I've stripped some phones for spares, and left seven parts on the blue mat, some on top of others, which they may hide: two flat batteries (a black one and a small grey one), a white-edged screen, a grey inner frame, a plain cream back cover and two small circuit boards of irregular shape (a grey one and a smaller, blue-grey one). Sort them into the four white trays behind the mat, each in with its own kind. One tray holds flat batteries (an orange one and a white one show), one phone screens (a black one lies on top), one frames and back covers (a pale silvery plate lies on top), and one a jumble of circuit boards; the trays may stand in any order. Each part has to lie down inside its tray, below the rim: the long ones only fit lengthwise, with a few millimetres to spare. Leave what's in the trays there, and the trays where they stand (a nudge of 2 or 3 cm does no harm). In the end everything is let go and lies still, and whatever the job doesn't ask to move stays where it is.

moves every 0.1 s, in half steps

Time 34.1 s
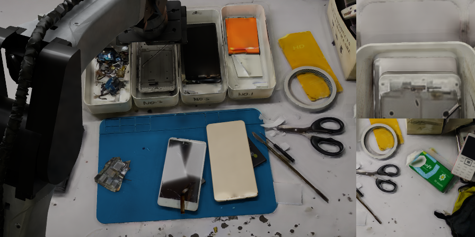C562 R570595316501587549600499499093 L482659378499591541600501500075

L510454441486508499500
L511462424482508500500
L514458409484508500500
L523458404489508499500
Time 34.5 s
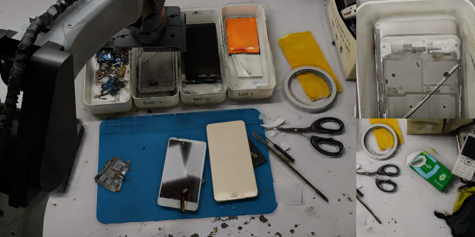C562 R570595316501587549600499499093 L482658369499594533600502497075

L525470394489508499500
L520474419493506498500
L517478425493502498500
L516480420493502498500
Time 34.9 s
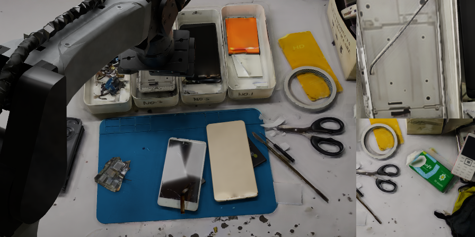C562 R570595316501587549600499499093 L485658356500596528600502492075

L517480406492502497500
L516476426495502497500
L520474428496502495500
L517478422495502497500
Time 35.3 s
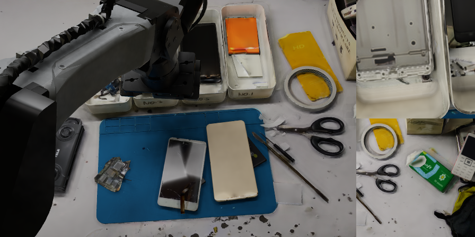C562 R570595316501587549600499499093 L487657345501597523599502489075

L517484403492502499500
L517482425493500498500
L517480425493500498500
L512484419492500499500
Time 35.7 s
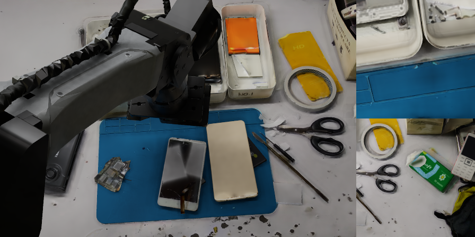C562 R570595316501587549600499499093 L491657334502598520599501487075

L509488406490500501500
L509486421492500499500
L508484430493500498500
L505486441493498498500
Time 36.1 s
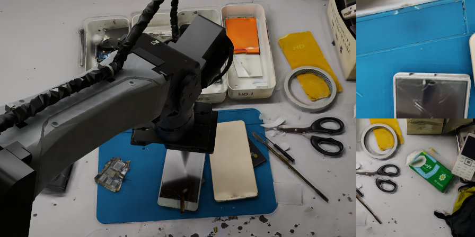C562 R570595316501587549600499499093 L493658323502599516599500484075

L502488441493498501500
L504486446
L502488451494500500500
L498488457
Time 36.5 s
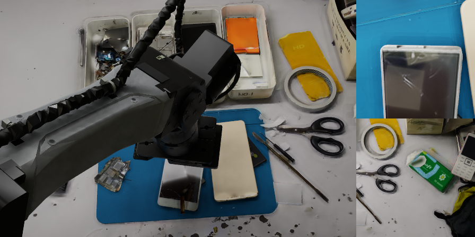C562 R570595316501587549600499499093 L494658318503599514599500484075

L497486463
L498486464
L498486464496498501500
L497488463
